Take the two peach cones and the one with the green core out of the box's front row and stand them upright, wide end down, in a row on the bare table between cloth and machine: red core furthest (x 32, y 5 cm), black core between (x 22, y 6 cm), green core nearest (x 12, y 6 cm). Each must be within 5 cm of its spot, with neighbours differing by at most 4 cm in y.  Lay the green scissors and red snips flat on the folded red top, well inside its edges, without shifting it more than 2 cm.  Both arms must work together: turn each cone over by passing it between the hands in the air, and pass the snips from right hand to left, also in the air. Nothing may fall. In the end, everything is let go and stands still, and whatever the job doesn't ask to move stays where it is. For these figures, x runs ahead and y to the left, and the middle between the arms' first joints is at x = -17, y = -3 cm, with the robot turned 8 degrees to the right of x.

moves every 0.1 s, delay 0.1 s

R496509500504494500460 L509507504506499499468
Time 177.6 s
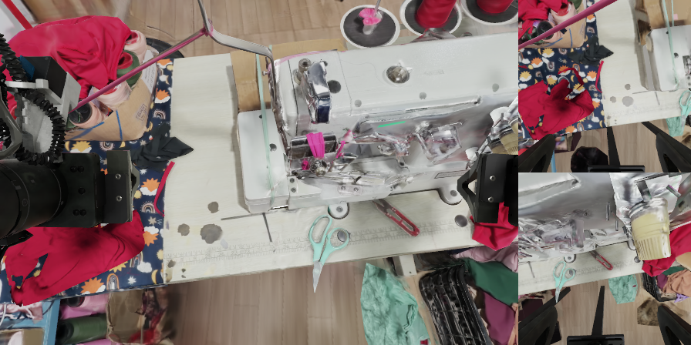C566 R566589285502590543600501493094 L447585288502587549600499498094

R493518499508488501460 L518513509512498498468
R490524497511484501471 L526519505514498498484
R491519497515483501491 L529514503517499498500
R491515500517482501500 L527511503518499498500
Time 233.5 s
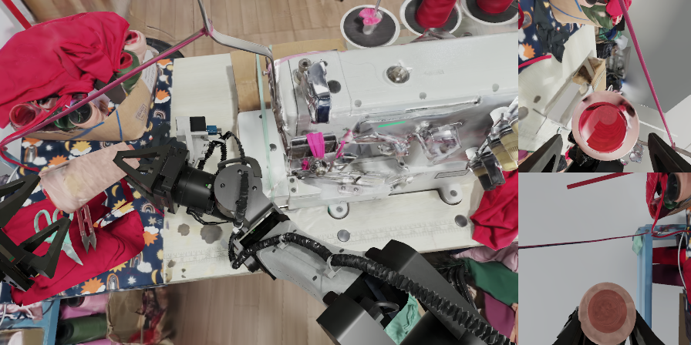C566 R445604302406486531484599498038 L427599286537535586497408539079

R505522500503500483490 L487501516489497509500
R497526494503500478490 L481494527487497515500
R497520493504501477490 L476488536487498519500
R497509493506501478490 L474488539488498520500
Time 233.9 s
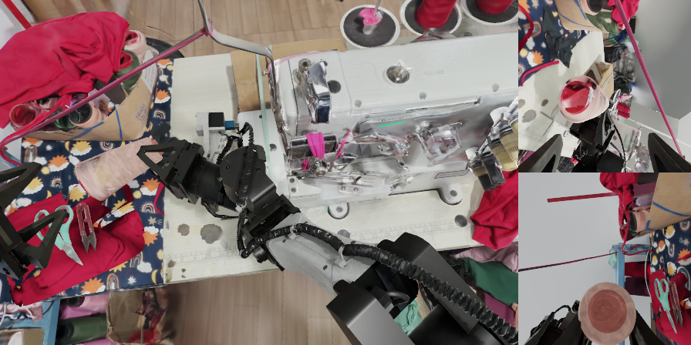C566 R448615308408504539505600500038 L425597290534546582504412547079

R495501492507501479490 L472490540487498520500
R496499494507501480490 L473493540486497520500
R498502495507501479490 L475496539486497520500
R501504498506501479490 L478500538485497519486
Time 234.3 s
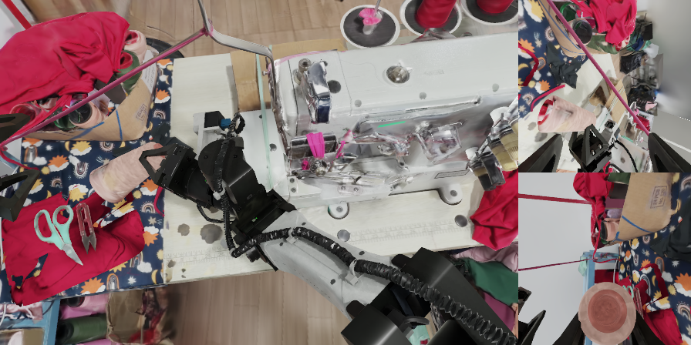C566 R448622310414525545531595506038 L419592304524561576524421556079

R503503499505501479490 L478502537485497519486
R506500502505502479490 L478506538485497520493
R507499503505502480490 L480509537485497520500
R509499506505502480490 L482515536485497521500
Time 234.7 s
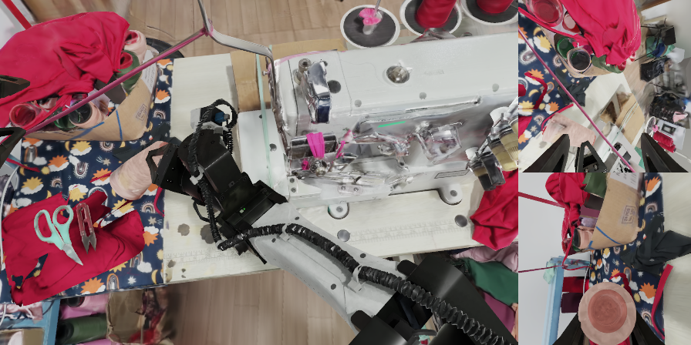C566 R450627314427544552556582510038 L414590318512573567538434565066

R510500507504502480490 L483518535485498522500
R511502509504503479490 L484523534485498523500
R512506510503504478490 L485526533486498523500
R512513511502504478490 L486531532486498523500
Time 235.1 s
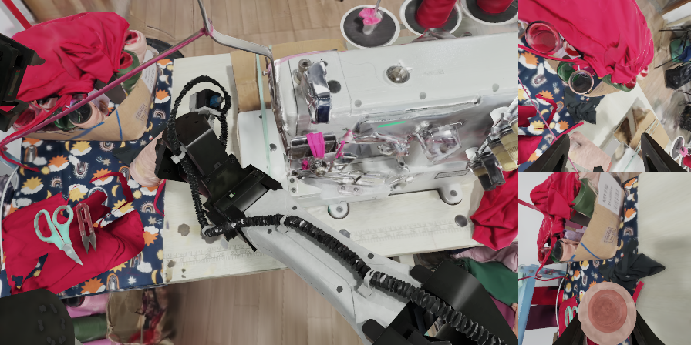C566 R455625320443555561575565512038 L412594330498582558549450572066

R513519511501504477490 L486533531487499524500
R514521512500505477490 L486535530488499524500
R514518512501505477490 L486536529489499525500
R514515514501505478490 L486537526491499524500
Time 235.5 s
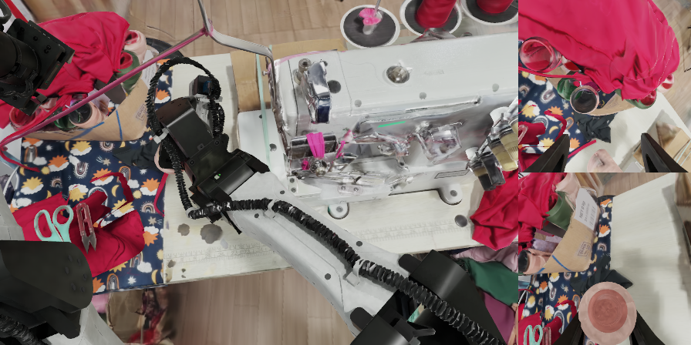C566 R460627326463563568590542510038 L412605339484587546558471576066

R515513514502505478490 L486538526493500524500
R514513514502506479490 L489539516493500520500
R514514512501505481490 L491542507492500516500
R510514509500504485490 L493537503492500513500
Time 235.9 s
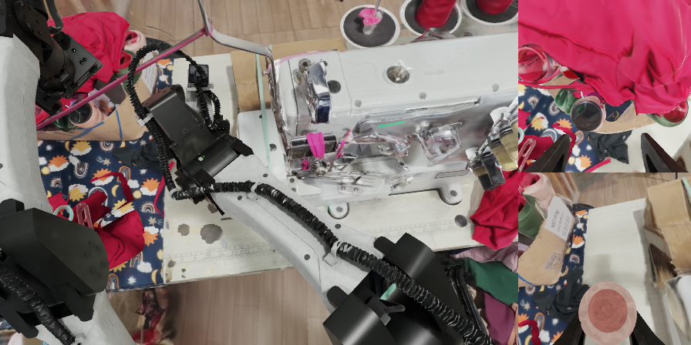C566 R466628333484566574598517507038 L412616343470588537563489577066

R506513510501504489490 L492522505497500510500
R503512512501504492490 L491508508501499508500
R500511511501503496490 L492504509502499507500
R499515505499502499490 L493502508502499506500
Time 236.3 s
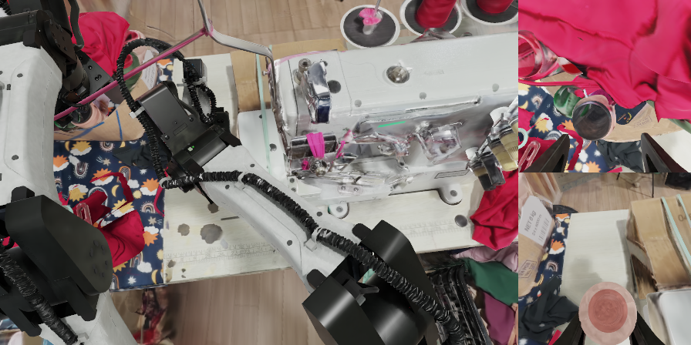C566 R469630338497564577600500504038 L412623342466589532564497576066

R499517500497501501490 L494503507501500505500
R498518498497501503490 L494503506501500505500
R497520497496501504490 L496504505500500504500
R497521496496501504490 L497505504
